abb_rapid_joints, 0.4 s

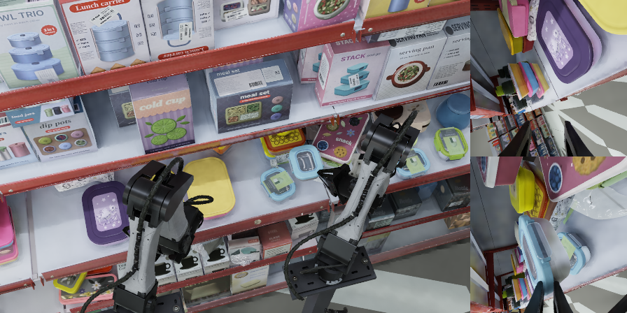R joints -45 125 27 36 -57 28, 293 -323 154, 77 42 -49, -40 -28 -87, 12. L joints -38 119 23 12 -59 14, 246 220 157, 58 64 -51, -42 -30 -86, 35. Camera -423 113 1562, 50 -13 -85, -25 -97 0
T_ROB_R: MoveAbsJ [-44.7,124.7,26.8,35.5,-56.8,28.3], vmax, fine, tool0;
T_ROB_R: g_MoveTo 12.2;
T_ROB_L: MoveAbsJ [-38.5,119.4,23.2,12.0,-59.4,13.6], vmax, fine, tool0;
T_ROB_L: g_MoveTo 35.1;

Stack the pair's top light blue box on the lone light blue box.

T_ROB_R: MoveAbsJ [-38.9,132.4,32.5,25.6,-61.5,19.5], vmax, fine, tool0;
T_ROB_R: g_MoveTo 0.0;
T_ROB_L: MoveAbsJ [-25.5,116.7,13.4,41.7,-52.7,35.4], vmax, fine, tool0;
T_ROB_L: g_MoveTo 35.7;
